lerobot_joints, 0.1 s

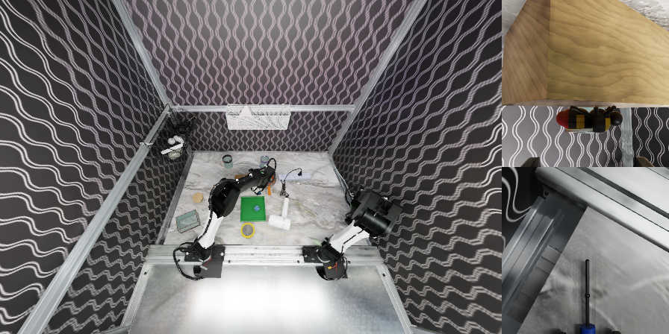R joints -42 100 52 -51 27 110, 121 -520 15, -42 -25 -87, -50 87 0, 27. L joints -41 126 97 -49 -53 104, 427 100 92, 63 52 -58, -64 77 0, 58. Camera -126 58 887, 63 1 -78, 1 -100 -1
{"right_j1.pos": -42.3, "right_j2.pos": 100.0, "right_j3.pos": 51.6, "right_j4.pos": -51.1, "right_j5.pos": 26.9, "right_j6.pos": 110.0, "right_grip.pos": 29, "left_j1.pos": -41.3, "left_j2.pos": 126.4, "left_j3.pos": 97.2, "left_j4.pos": -49.5, "left_j5.pos": -53.1, "left_j6.pos": 103.8, "left_grip.pos": 62}

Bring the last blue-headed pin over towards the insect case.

{"right_j1.pos": -42.4, "right_j2.pos": 100.3, "right_j3.pos": 51.1, "right_j4.pos": -50.1, "right_j5.pos": 27.8, "right_j6.pos": 109.6, "right_grip.pos": 28, "left_j1.pos": -41.3, "left_j2.pos": 126.4, "left_j3.pos": 97.2, "left_j4.pos": -49.5, "left_j5.pos": -53.1, "left_j6.pos": 103.8, "left_grip.pos": 64}
